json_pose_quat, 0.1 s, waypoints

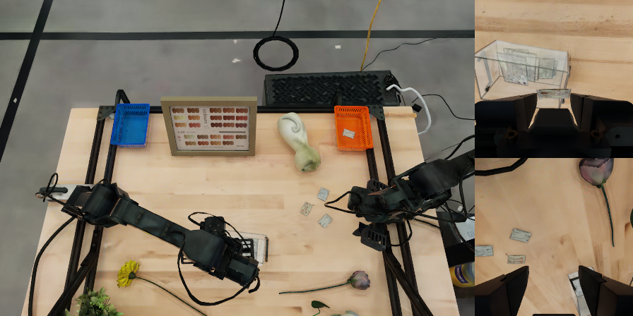R -71 -308 165, -15 31 -94, -92 30 24, 49. L -127 48 112, 25 -7 -97, -3 100 -8, 39. Camera -275 -10 1047, 40 2 -91, 1 -100 -1
{"right": {"position": [-0.071, -0.308, 0.165], "rotation": [0.029, -0.565, 0.806, 0.172], "gripper": 0.049}, "left": {"position": [-0.127, 0.048, 0.112], "rotation": [0.126, -0.019, 0.991, -0.036], "gripper": 0.039}}

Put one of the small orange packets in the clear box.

{"right": {"position": [-0.072, -0.308, 0.165], "rotation": [0.028, -0.567, 0.805, 0.172], "gripper": 0.048}, "left": {"position": [-0.120, 0.032, 0.110], "rotation": [0.105, -0.045, 0.993, -0.032], "gripper": 0.000}}
